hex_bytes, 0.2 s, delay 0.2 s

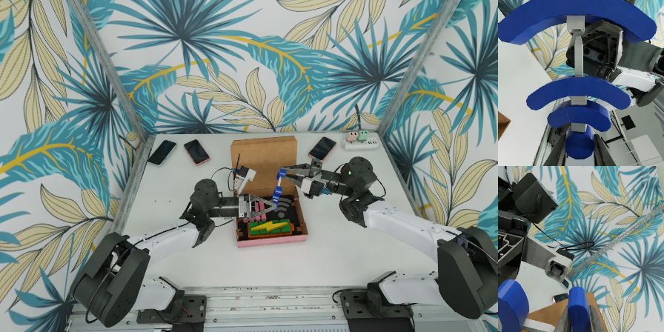R 89 542 411, -97 -10 20, 21 -78 59, 13. L 52 610 342, 100 0 2, 1 -87 -49, 23. Camera 859, -1 78 62, 100 2 0

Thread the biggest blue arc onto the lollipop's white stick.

8107E18047F48067F9EF1800800800800800800DD5
